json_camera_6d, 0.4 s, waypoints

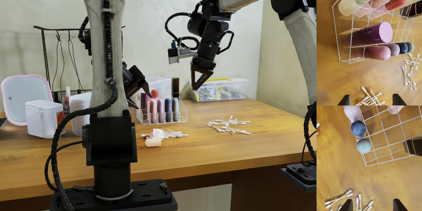R 115 -65 957, -30 91 30, 6 -29 95, 43. L -46 -16 885, 50 54 67, 76 -65 -5, 45. Camera 292, 0 -97 -25
{"right": {"position": [0.115, -0.065, 0.957], "rotation": [-0.953, -0.302, -0.027, 0.065, -0.290, 0.955], "gripper": 0.043}, "left": {"position": [-0.046, -0.016, 0.885], "rotation": [-0.411, -0.537, 0.737, 0.760, -0.648, -0.049], "gripper": 0.045}}

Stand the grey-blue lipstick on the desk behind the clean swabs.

{"right": {"position": [0.081, -0.032, 0.958], "rotation": [-0.952, -0.305, -0.041, 0.038, -0.249, 0.968], "gripper": 0.041}, "left": {"position": [-0.052, 0.002, 0.911], "rotation": [-0.409, -0.536, 0.739, 0.761, -0.647, -0.048], "gripper": 0.044}}
